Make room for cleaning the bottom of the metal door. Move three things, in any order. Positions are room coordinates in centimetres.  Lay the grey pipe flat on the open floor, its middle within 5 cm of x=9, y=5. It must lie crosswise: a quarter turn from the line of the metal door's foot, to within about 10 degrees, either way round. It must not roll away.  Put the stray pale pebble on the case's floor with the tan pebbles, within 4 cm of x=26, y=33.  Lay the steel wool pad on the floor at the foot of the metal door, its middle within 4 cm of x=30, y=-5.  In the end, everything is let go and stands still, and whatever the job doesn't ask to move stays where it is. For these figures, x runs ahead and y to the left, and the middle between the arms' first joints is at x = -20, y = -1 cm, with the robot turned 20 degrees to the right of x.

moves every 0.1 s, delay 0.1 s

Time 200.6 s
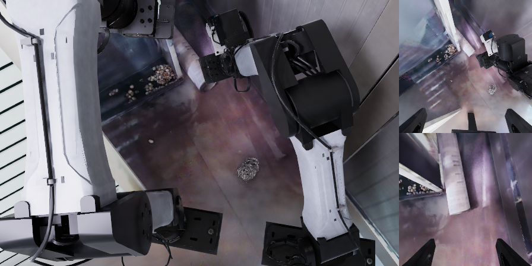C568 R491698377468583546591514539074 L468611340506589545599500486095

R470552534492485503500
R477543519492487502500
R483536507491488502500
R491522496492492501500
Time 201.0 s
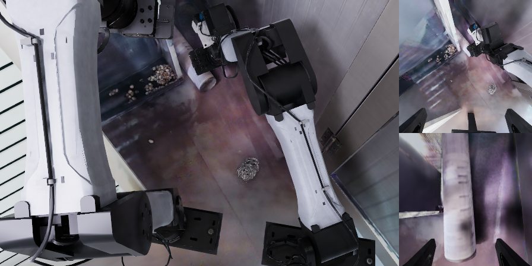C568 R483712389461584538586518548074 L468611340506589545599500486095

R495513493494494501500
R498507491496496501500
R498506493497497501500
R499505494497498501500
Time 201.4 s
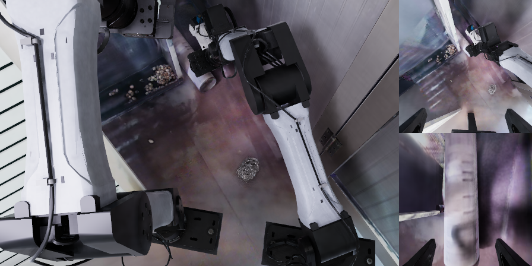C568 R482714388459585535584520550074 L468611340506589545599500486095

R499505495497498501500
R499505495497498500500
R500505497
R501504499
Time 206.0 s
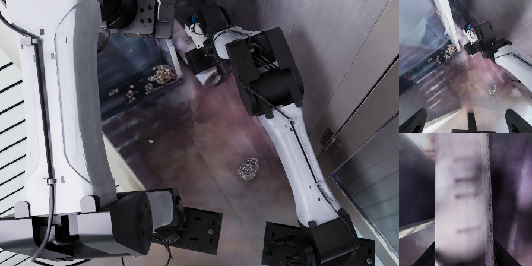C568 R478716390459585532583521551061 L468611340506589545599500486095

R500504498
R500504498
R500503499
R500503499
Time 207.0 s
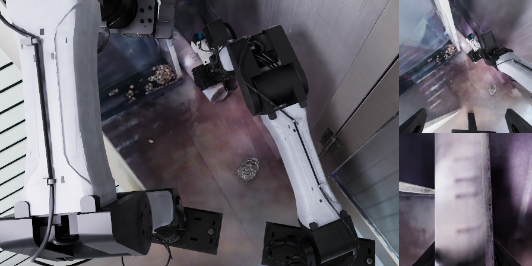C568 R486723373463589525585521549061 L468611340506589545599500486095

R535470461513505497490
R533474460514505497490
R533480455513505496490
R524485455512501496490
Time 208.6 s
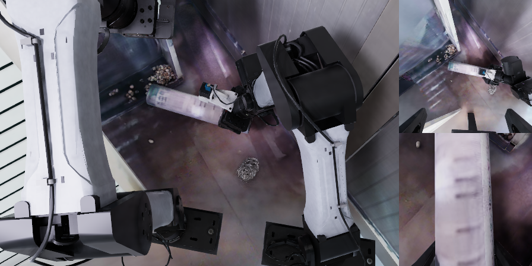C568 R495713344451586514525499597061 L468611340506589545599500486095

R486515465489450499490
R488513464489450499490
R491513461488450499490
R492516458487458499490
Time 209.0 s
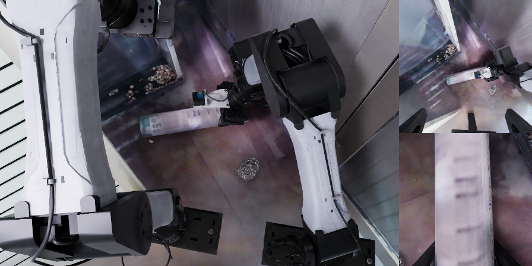C568 R492715347452588495479495598061 L468611340506589545599500486095

R493520455485467499490
R498524455484480499490
R501527460484488499490
R502524465485494499490
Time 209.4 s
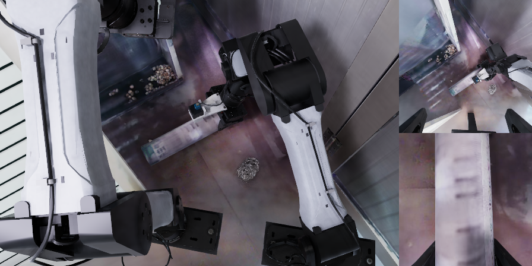C568 R490721343457588481455497589061 L468611340506589545599500486095

R501521470486497499490
R500513473488498499490
R500508475488499500490
R499506476489499500490
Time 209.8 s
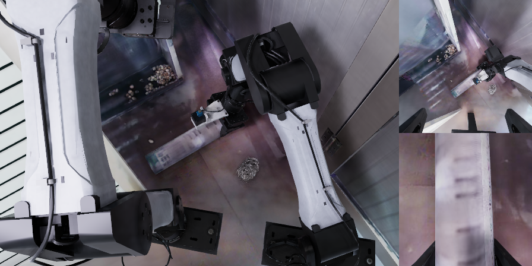C568 R491725342458588479453499588061 L468611340506589545599500486095

R499506476489500500490
R499506476488500500490
R500506475488500499490
R500505476488500499490
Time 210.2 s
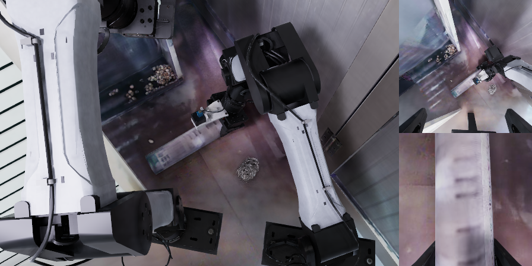C568 R491726341457588478453499588061 L468611340506589545599500486095

R500502479490500499490
R500499485492500500490
R500498491495500500490
R501498495
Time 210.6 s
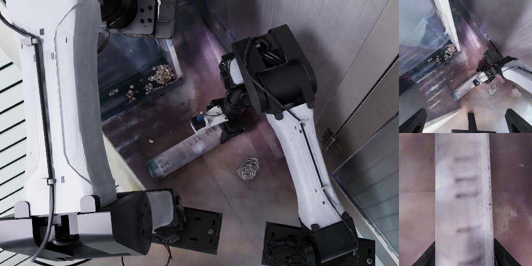C568 R490726336458586471452506588061 L468611340506589545599500486095

R501499497
R501500499
hold
hold
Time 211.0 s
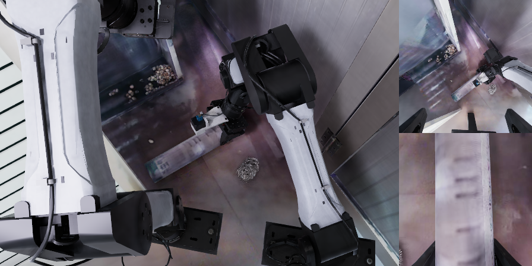C568 R490726335458585469452508587061 L468611340506589545599500486095

hold
R500502501
R500504501
R500504501501500500520
R500503501501500500520
R500501502501500500518
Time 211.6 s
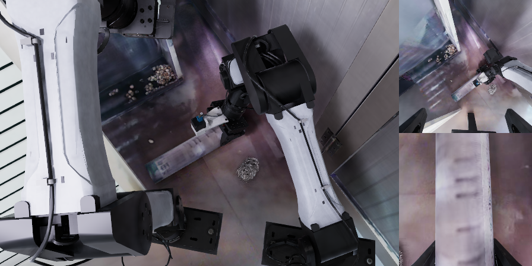C568 R490726335457585469452508587079 L468611340506589545599500486095

R501502503
R502503503
R503503503
R503491502
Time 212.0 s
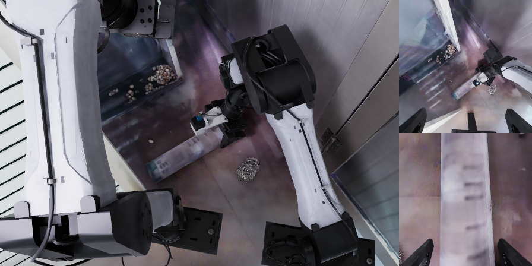C568 R490726335457584469452508588080 L468611340506589545599500486095

R504479502
R507460501
R509442501
R521446488504515498500
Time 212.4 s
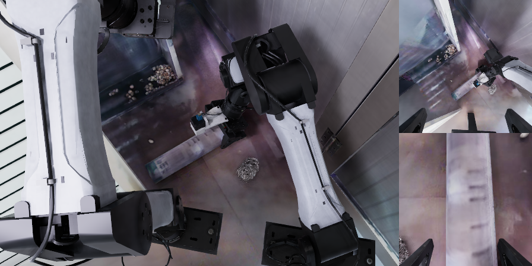C568 R490720334457584467452510587080 L468611340506589545599500486095

R534461473505530496500
R547488459504545495509
R549507463506552495509
R543516483513551495508
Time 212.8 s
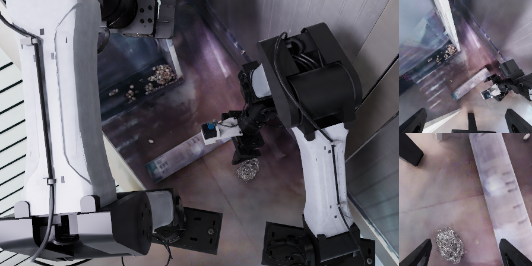C568 R504712313453585477484518597088 L468611340506589545599500486095

R539517495517548495500
R530513512519539495500
R524509521519532496500
R514501532518521497500
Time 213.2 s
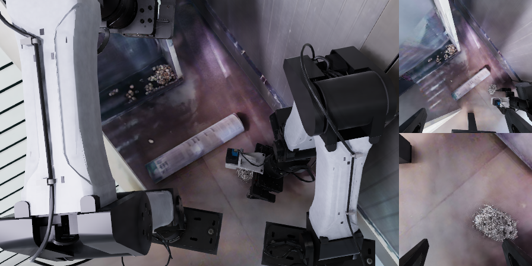C568 R514718301454589498525514596091 L468611340506589545599500486095

R509499531515513498500
R506498525511507498500
R506498517507505497500
R507499511505504497500
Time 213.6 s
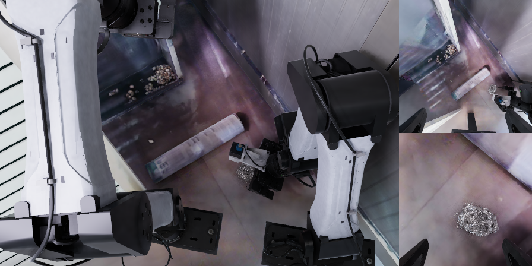C568 R515718306454588510533506594091 L468611340506589545599500486095

R507499509505503497500
R505499507504502498500
R503499505503501498500
R501499504
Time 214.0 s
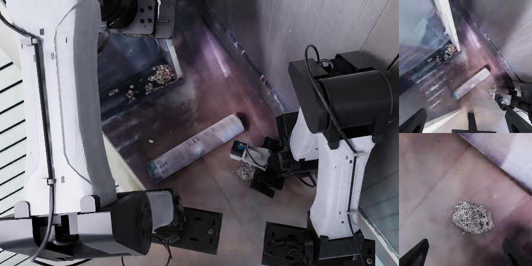C568 R516719307456589513535503594091 L468611340506589545599500486095

R501499502
hold
hold
hold
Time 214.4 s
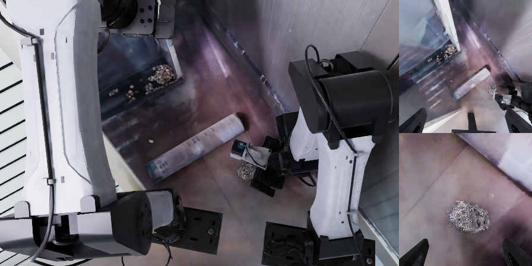C568 R516719308457589514536502593091 L468611340506589545599500486095

hold
hold
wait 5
R495509503500511501500
R490519506500523501500
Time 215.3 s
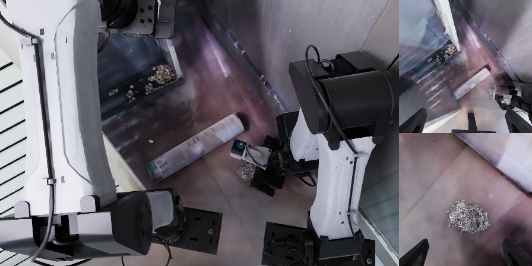C568 R516718308457589516537501593091 L468611340506589545599500486095

R487528509500522500500
R486531513500516500500
R490523521503511501500
R491518523505508501500
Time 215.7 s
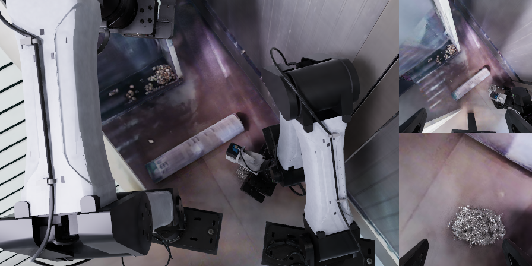C568 R513728308461590518550505586091 L468611340506589545599500486095

R494511516504505501500
R497508507502503500500
R500505502
R500505501
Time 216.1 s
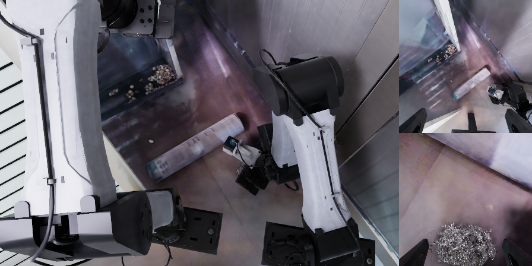C568 R511729312460589523553502585091 L468611340506589545599500486095

R500505500
R500505500
R500504499
R500503499
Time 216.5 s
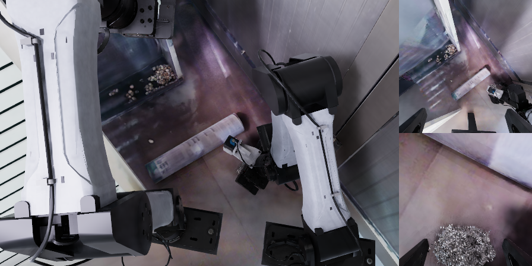C568 R511730312461589523554502584091 L468611340506589545599500486095

hold
hold
hold
R500500500500500500460
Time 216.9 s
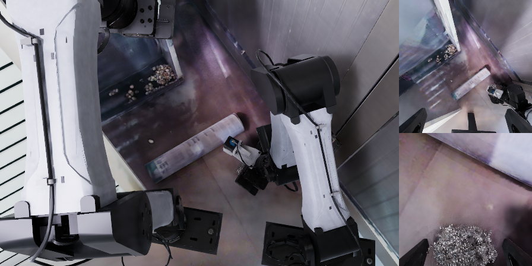C568 R511730312461589524554501584091 L468611340506589545599500486095

R500500500500500500460
R500500500500500500460
R500500500500500500460
R500500500500500500460
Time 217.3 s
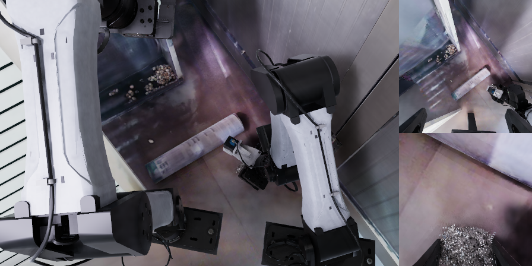C568 R511730313461589524554501584060 L468611340506589545599500486095

R500500500500500500460
R500500499500500500460
R499491501
R499483501499499500460
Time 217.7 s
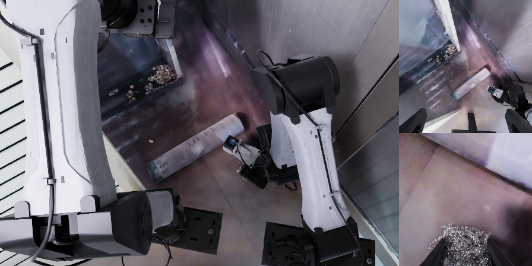C568 R509728317458586530555498583026 L468611340506589545599500486095

R503483490493499497475
R505478489492499496483
R505485487493499497500
R500500500500500500500
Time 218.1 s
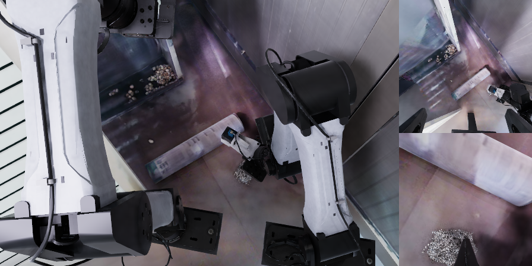C568 R510721317460587527555499583000 L468611340506589545599500486095

R500500500
hold
R499493505
R499493505
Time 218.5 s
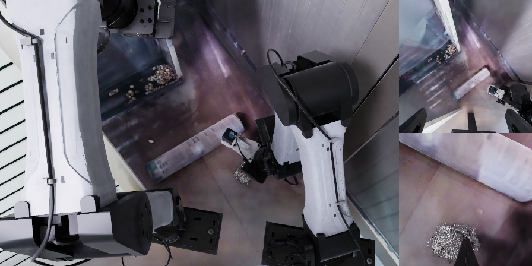C568 R510723315460588526555500583000 L468611340506589545599500486095

R499493505
R499493505
R499493505
R499494504
R500497501
hold
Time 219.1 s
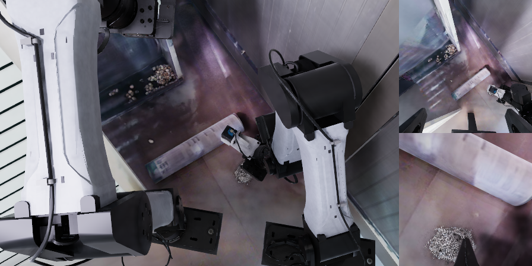C568 R509721317460587528555499583000 L468611340506589545599500486095

R501501497
hold
hold
hold
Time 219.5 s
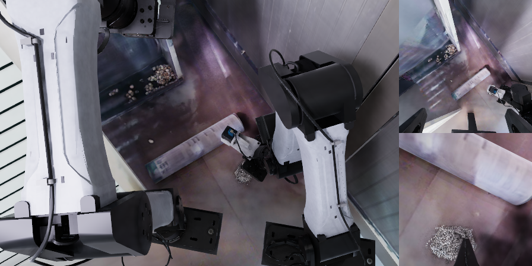C568 R510721316460587527555499583000 L468611340506589545599500486095

hold
R499499498496515499516
R498499495493530499516
R498498495491543499529
R501498497491551499518
R505498502492557498526
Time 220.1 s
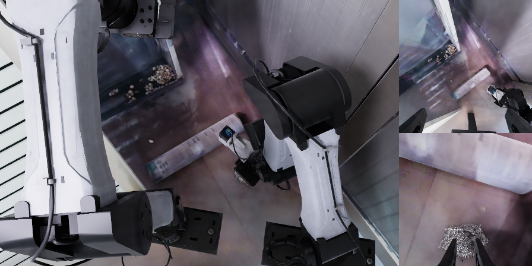C568 R508721312470591529575504566032 L468611340506589545599500486095

R506498503492560498517
R507499501491561497519
R509500498490562497511
R511501495490561496516
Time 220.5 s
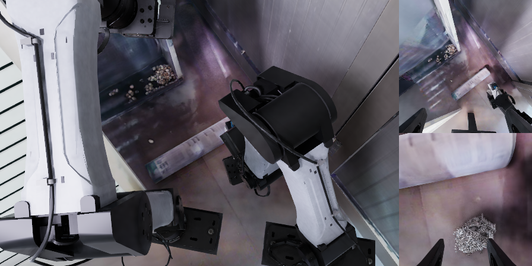C568 R505720312487594531598507520059 L468611340506589545599500486095

R513502491489561495511
R514503488488560494516
R513502487488560494511
R514502488492544494506
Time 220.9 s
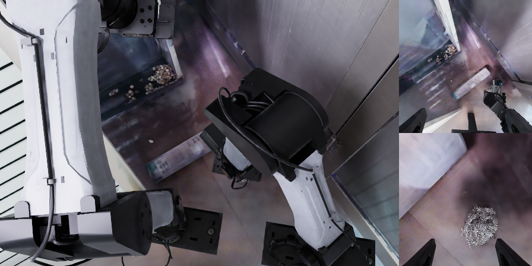C568 R504720312503597523594506465080 L468611340506589545599500486095

R516504487494528493500
R519506486496515492500
R515505490497508493500
R512505494499505494500
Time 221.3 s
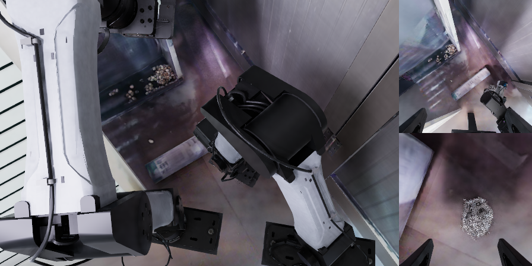C568 R505720310508598518584503445080 L468611340506589545599500486095

R510505496499503494500
R508504497499502495500
R506503499500501496500
R502500501
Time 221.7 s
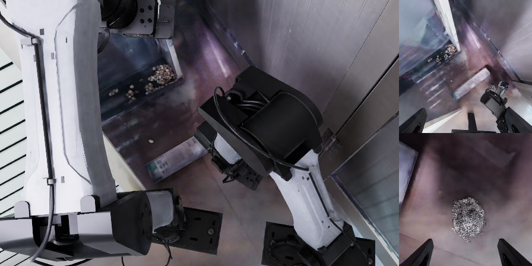C568 R508721308514598516582498443080 L468611340506589545599500486095

R499500503
R498500502
hold
hold
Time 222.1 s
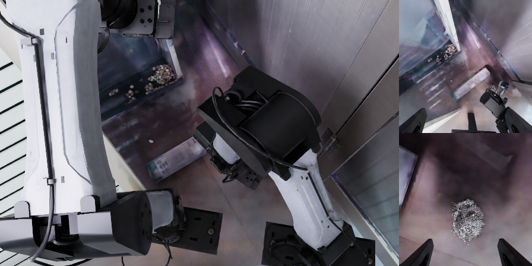C568 R508721309514597517582498443080 L468611340506589545599500486095

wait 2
R503511501
R505522503
R506527504
R502524509
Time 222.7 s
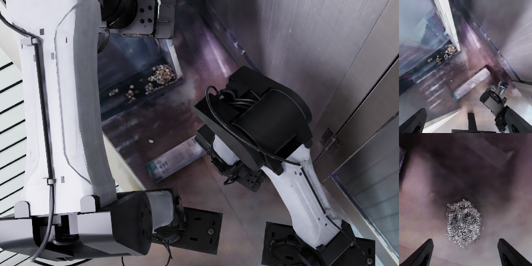C568 R510727307517598514582494443080 L468611340506589545599500486095

R498516513503499504500
R496512515504499504500
R496509512503499504500
R497507509502499503500
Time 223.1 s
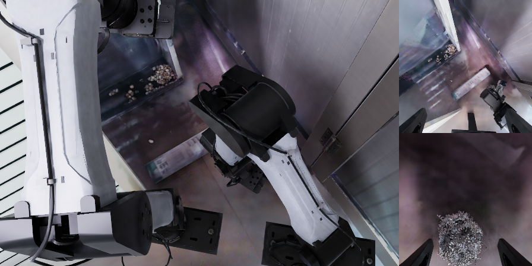C568 R510732309516598515582495443080 L468611340506589545599500486095

R498504507502499503500
R498502506
R498501505
R498501505
